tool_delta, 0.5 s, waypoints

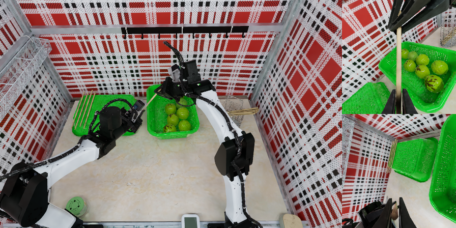R -63 584 610, -80 46 38, 56 80 22, 8. L -134 640 549, 49 25 83, 73 39 -56, 8. Camera 903, -1 77 64, 100 1 0

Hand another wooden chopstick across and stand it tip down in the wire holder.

R500498497500500499492 L502500497500501500512
